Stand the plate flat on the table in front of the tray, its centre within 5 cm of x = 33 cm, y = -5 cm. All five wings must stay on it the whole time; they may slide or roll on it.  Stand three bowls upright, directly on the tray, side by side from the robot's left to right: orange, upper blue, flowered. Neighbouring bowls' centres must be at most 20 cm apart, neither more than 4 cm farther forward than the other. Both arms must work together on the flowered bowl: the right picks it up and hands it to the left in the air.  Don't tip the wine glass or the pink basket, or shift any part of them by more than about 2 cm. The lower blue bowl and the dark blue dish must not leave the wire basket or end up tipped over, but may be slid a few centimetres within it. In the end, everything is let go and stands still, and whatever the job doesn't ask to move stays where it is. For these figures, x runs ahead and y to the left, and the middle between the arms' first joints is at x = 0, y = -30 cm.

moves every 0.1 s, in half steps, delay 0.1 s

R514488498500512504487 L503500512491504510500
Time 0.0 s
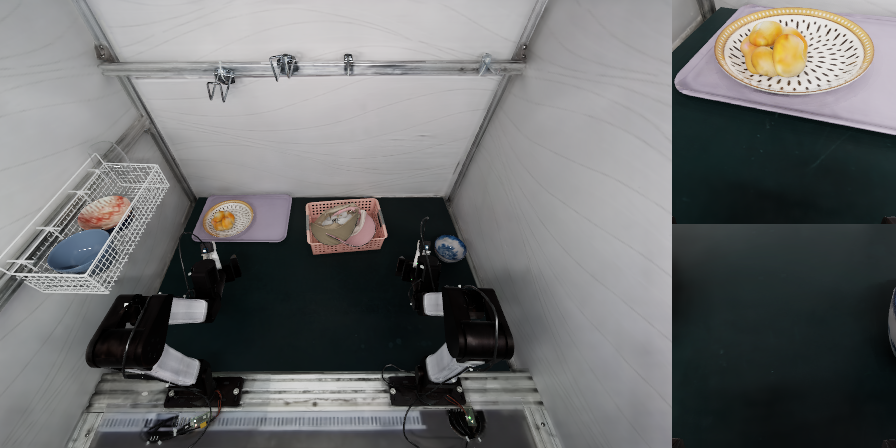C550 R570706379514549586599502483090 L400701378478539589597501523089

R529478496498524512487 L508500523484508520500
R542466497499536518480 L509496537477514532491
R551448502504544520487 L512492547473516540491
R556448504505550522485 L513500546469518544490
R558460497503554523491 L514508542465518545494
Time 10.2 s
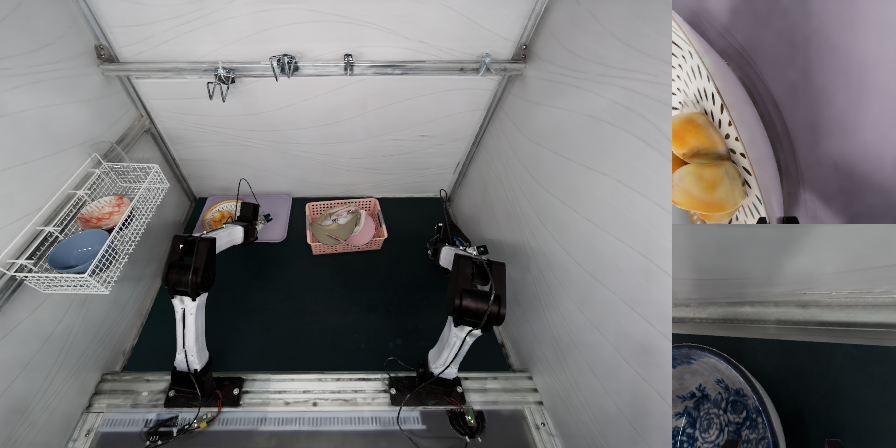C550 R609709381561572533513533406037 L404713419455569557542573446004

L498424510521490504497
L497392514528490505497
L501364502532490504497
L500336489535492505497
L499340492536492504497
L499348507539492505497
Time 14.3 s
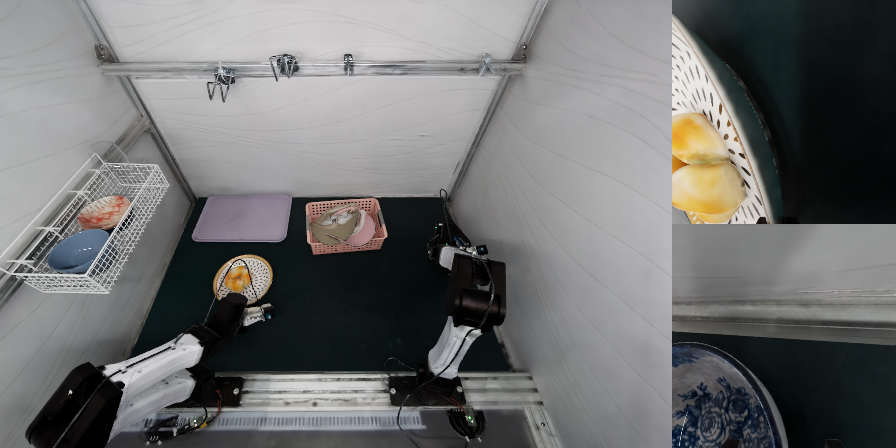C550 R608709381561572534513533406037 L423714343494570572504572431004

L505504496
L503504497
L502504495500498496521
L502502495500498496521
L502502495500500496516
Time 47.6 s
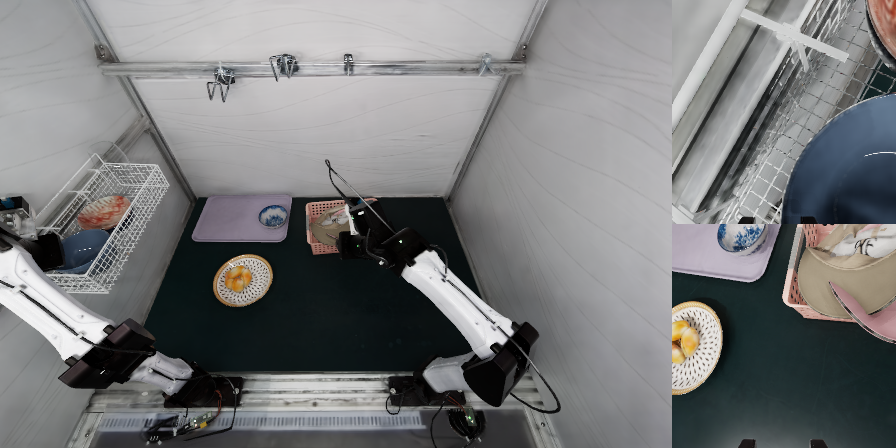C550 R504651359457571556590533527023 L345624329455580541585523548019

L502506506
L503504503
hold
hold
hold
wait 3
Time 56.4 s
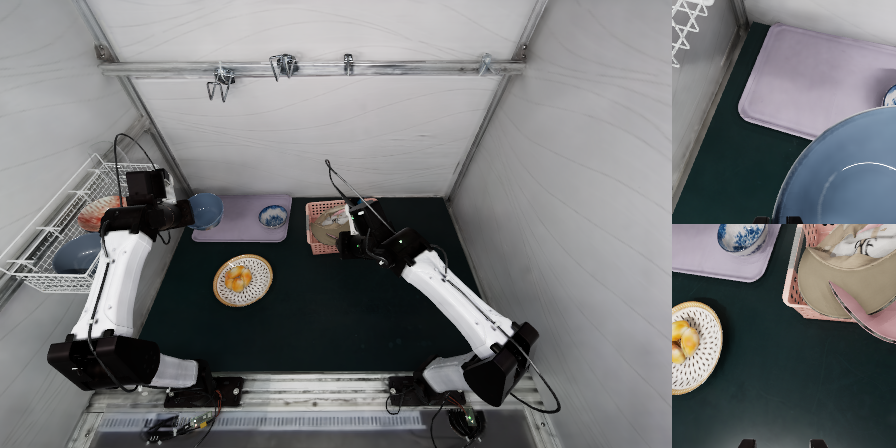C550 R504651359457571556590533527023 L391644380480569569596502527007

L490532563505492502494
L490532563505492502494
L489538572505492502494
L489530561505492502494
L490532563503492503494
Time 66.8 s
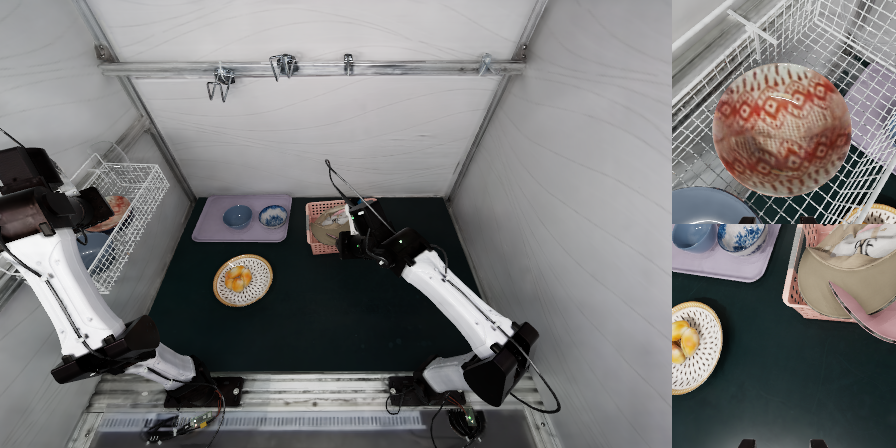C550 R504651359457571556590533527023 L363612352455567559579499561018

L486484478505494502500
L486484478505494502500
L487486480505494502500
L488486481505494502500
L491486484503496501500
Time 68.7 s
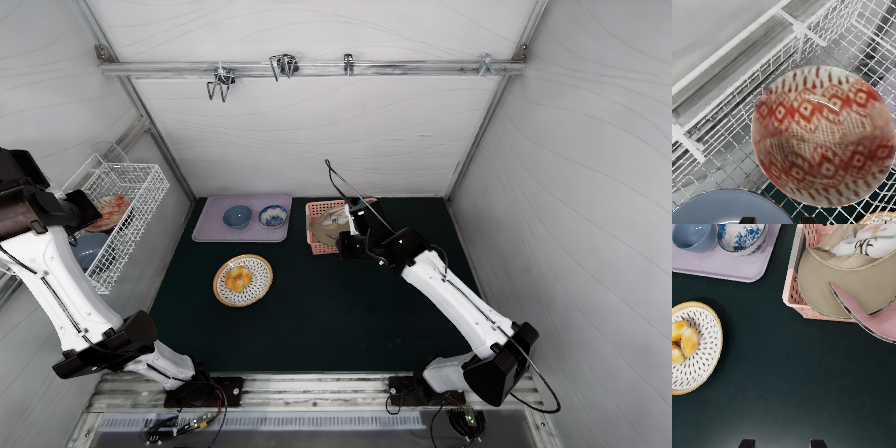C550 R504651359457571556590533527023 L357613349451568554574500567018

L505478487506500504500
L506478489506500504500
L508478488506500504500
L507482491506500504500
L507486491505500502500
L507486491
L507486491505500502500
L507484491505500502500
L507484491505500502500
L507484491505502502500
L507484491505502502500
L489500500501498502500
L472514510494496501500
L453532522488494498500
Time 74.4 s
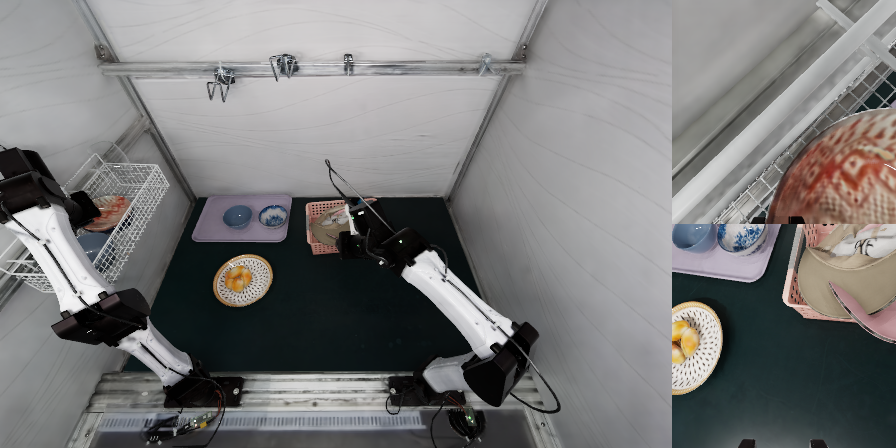C550 R504651359457571556590533527023 L343628358454578542571505570008

L502516488490498498493
L502516488490498498493
L504504483497498497493
L507492480501498497493
L509476476508500499493
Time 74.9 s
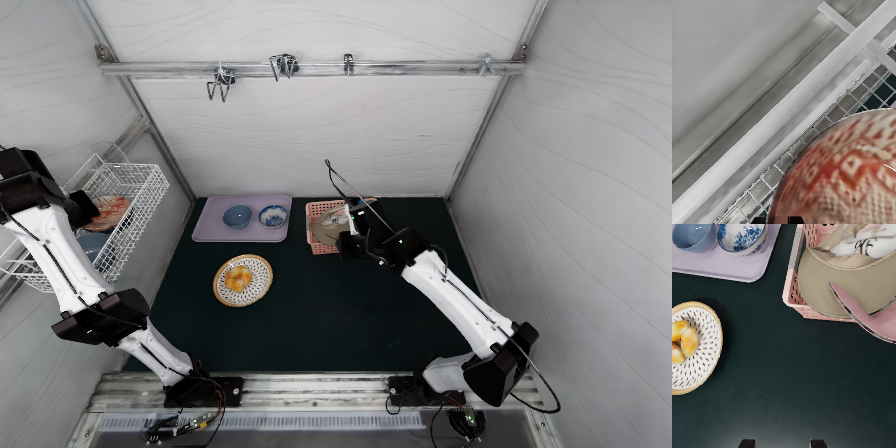C550 R504651359457571556590533527023 L342627358454578543571504570008

L512462473513500501493
L514448472522502499494
L515440474528502499500
L514436477532504497500
L520422485539506499500
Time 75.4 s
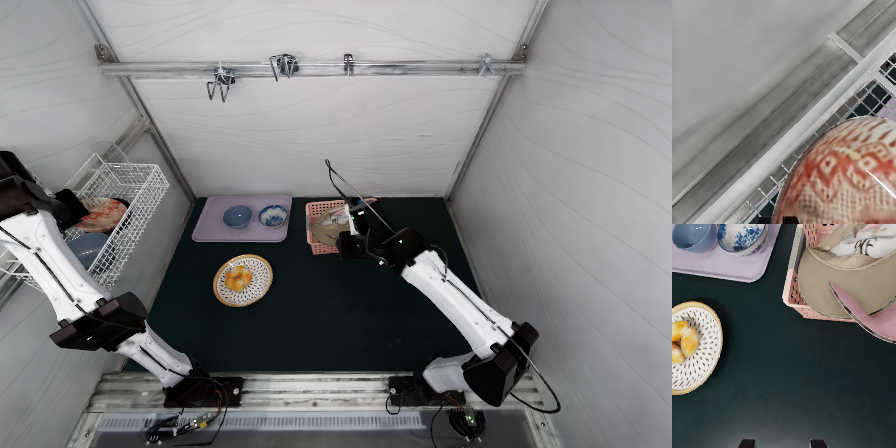C550 R504651359457571556590533527023 L342622355455574550571496570004

L523430492533506501500
L523446497525504502497
L520460502519504503497
L517466504514502503497
L515470504514502503497
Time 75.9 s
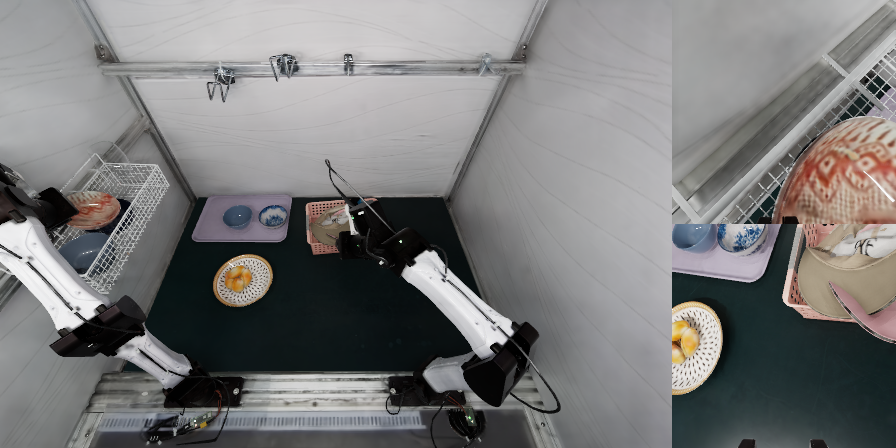C550 R504651359457571556590533527023 L343617353456569558572489569003

L513470505514502503497
L511474506512502502497
L511474506512502502497
L511474504512502503497
L509480507512502502497
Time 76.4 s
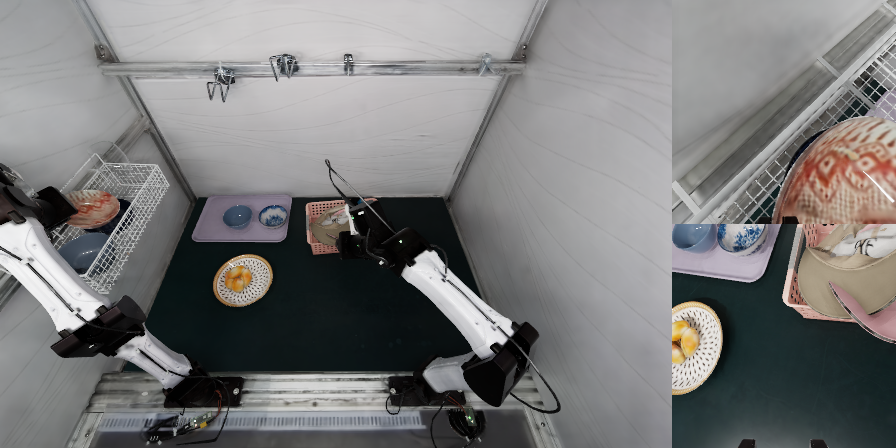C550 R504651359457571556590533527023 L343615353456568558572488568003

L508484508511502500497
L508474508512500503497
L509472507512500503497
L507472506512500503497
L507472506512500503497
L508472508512500503497
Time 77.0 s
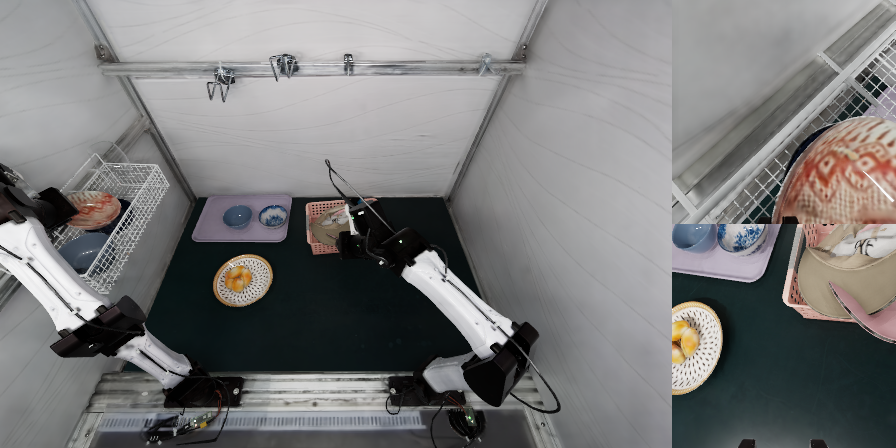C550 R504651359457571556590533527023 L343616353457569558572488568003

L508476508512500503497
L508478508512500502497
L508478508512500502497
L508476508512500503497
L508476508512500503497
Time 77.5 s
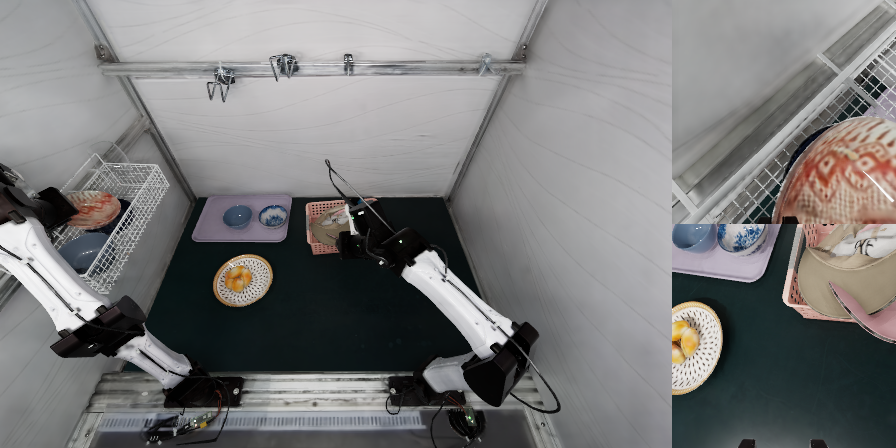C550 R504651359457571556590533527023 L343616353456569558572488568003

L508476508512500503497
L508472508512500503497
L507470506513500505497
L507470506513502505497
L507472506512502503497
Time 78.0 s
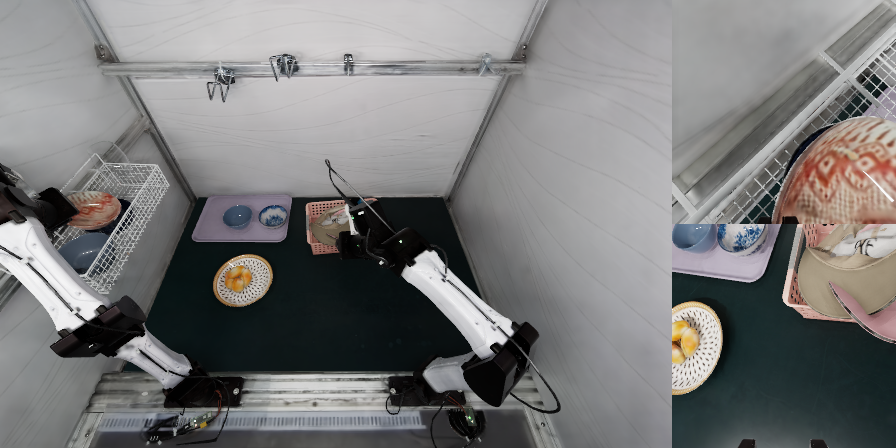C550 R504651359457571556590533527023 L343616353457569558572487569003

L509474505511502504497
L509474505511502504497
L507474506511502504497
L507474506511502504497
L512470502517490499497
L517470499525480492497
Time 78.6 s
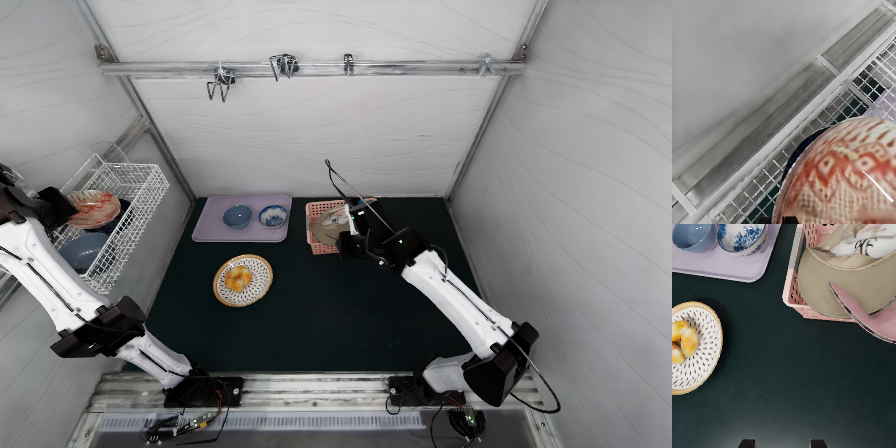C550 R504651359457571556590533527023 L343616353456568559572487568003

L522466495530470485497
L524458494537462484497
L523454497539458483497
L518458497540456481497
L514462496539454479497
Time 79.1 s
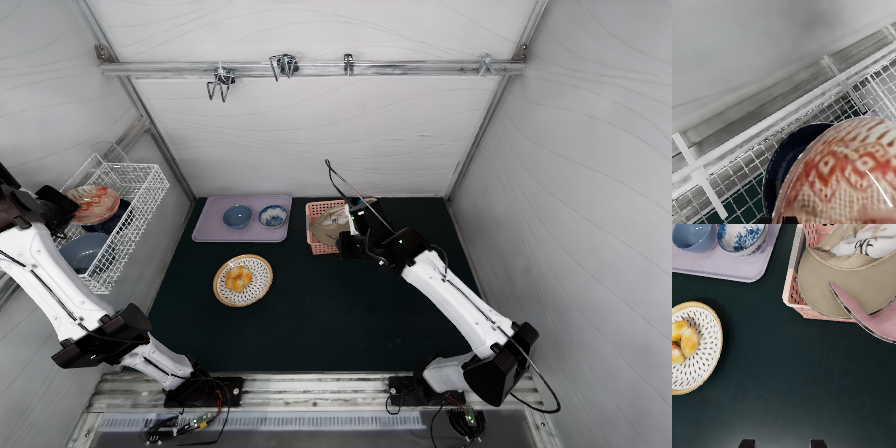C550 R504651359457571556590533527023 L348613351453566559556470578003

L513466494539454479497
L515466496538454477497
L519464494539452479497
L531462496540454476497
L543462493540454476497
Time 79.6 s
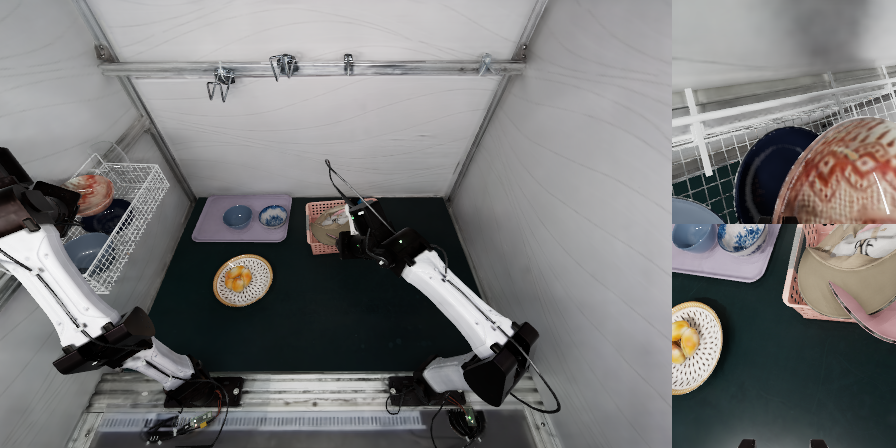C550 R504651359457571556590533527023 L352610351447563557529450582003

L562466497533470480497
L577472502526484485497
L584480508519494488497
L583486512516500491497
L581492516512502493497
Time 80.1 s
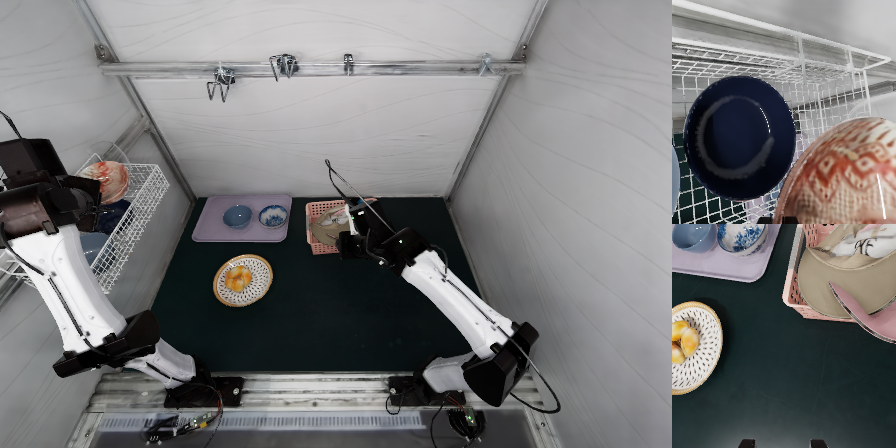C550 R504651359457571556590533527023 L366607355450560562516436575003

L579496516510502493497
L553494512508500494498
L553496512507500495497
L556498515507500495498
L572498521507502495498
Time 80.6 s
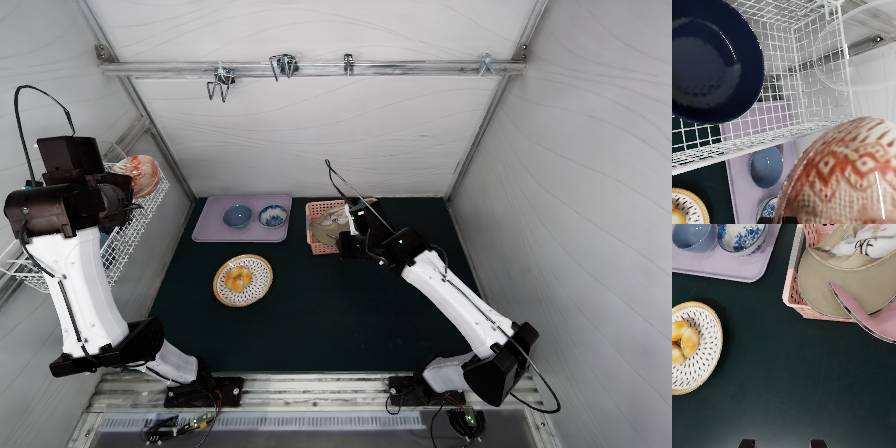C550 R504651359457571556590533527023 L382607359457560568519433572003

L556498519507502497498
L541512526506496498497
L535528537504492498498
L543536549506492499498
L534514540513494499498
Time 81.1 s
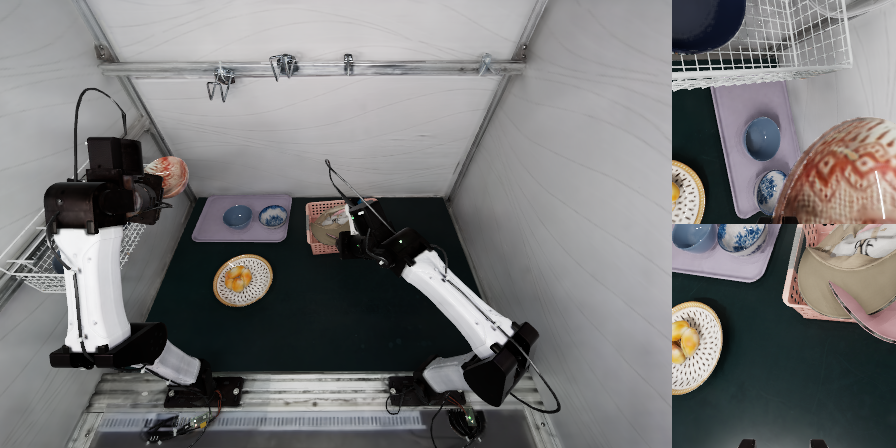C550 R504651359457571556590533527023 L395613365463563568521434572003

L513514540515488500498
L496516541518482501498
L490536548515480504498
L491524541513484505498
L491524545513484505498
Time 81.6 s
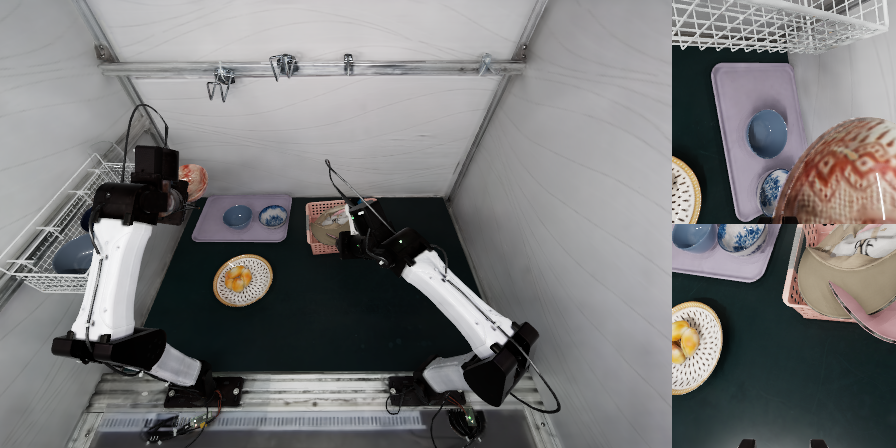C550 R504651359457571556590533527023 L398624372461565565518436575003

L490524548516482506498
L486544554511480506498
L488536544509484505498
L490538548509484507498
L488544553509482507498
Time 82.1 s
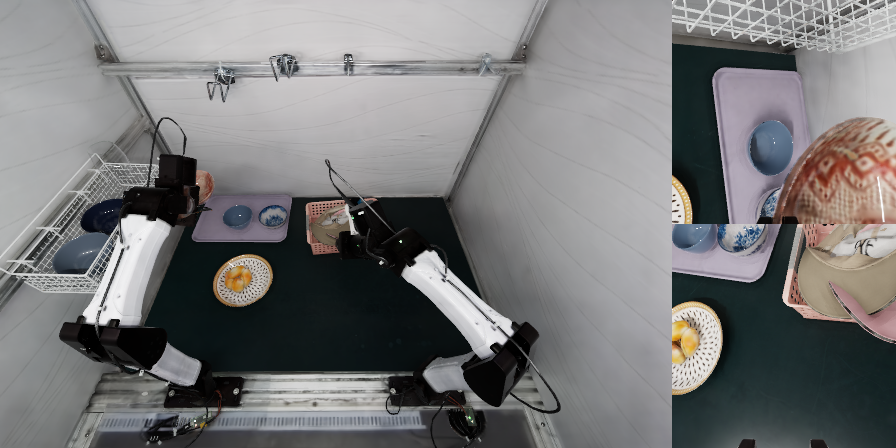C550 R504651359457571556590533527023 L397634379456564563514436575003

L486560558506480508498
L489548550505482507498
L489550550505482507498
L486550549506482508498
L483560553504480509498
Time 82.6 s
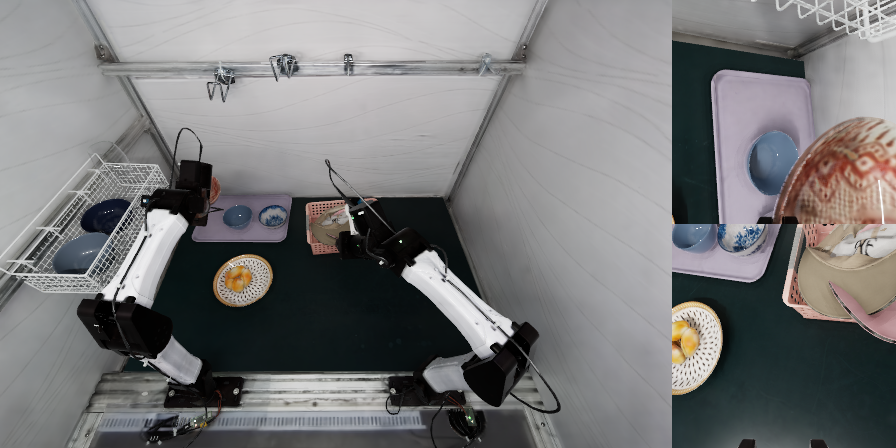C550 R504651359457571556590533527023 L396646388451564559510437577003

L486550543504482509498
L486554543502482510498
L486554543504482509498
L482562549504480509498
L484554539502482510498
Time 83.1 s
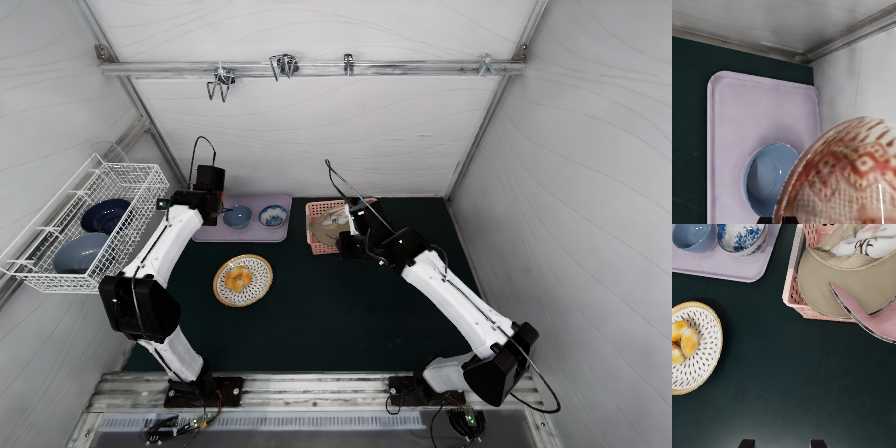C550 R504651359457571556590533527023 L395657396446564555506438578003

L486558539500482511498
L484558539500480511498
L483564546500478511498
L484548539502482510498
L479540542505480511498
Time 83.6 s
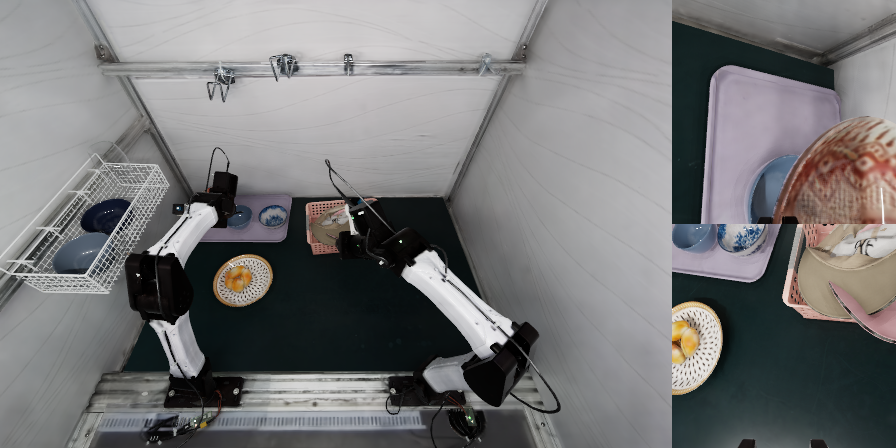C550 R504651359457571556590533527023 L394671403441565548502442581003

L472532542507478512498
L465538550507476512498
L468534538505480511498
L449534528503478512498
L433526526503474512498
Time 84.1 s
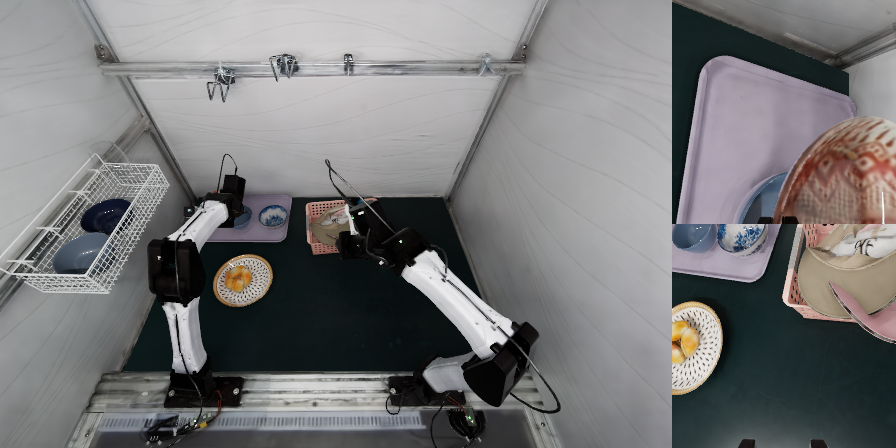C550 R504651359457571556590533527023 L392685413437565542496443582003

L416520534506472513498
L430514524503476512498
L427520512498476510498
L426520510497478508498
L416522512497476508498
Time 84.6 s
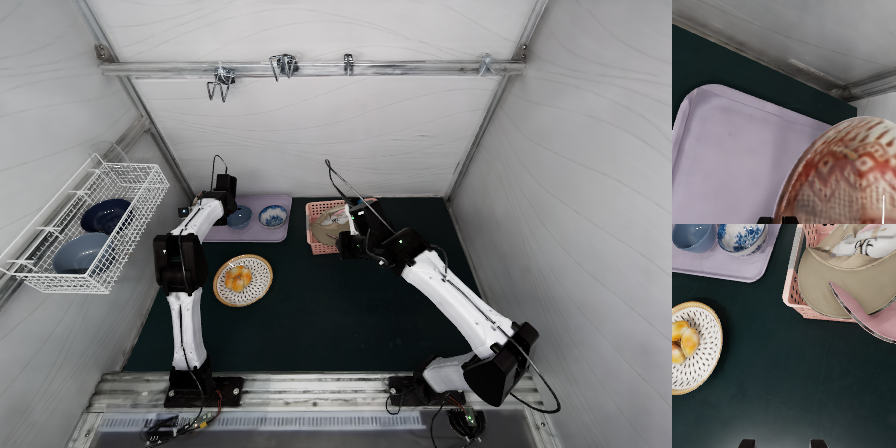C550 R504651359457571556590533527023 L380690419432564536487442580003

L427548503492478501498
L446564497487484495498
L471572493485490491498
L492556492488494492498
L501546493490496491498
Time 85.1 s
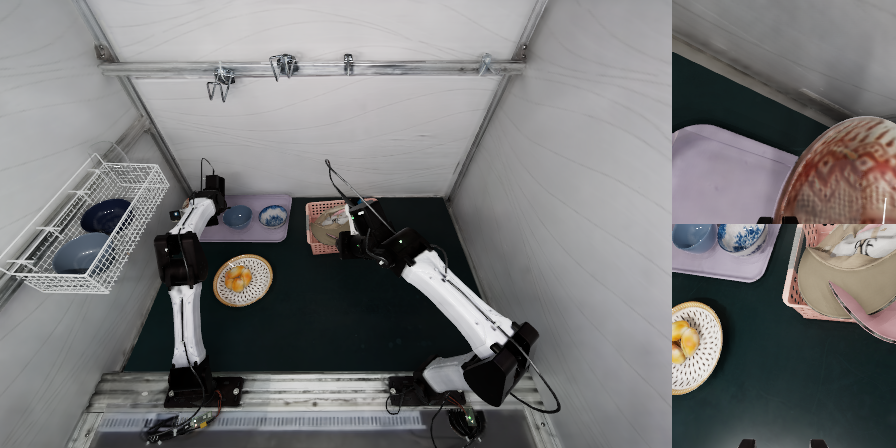C550 R504651359457571556590533527023 L368699422431567528478444580003

L501536493492496491498
L498534494492496491498
L496536491491496493498
L494532487489496496498
L496532486489496496498
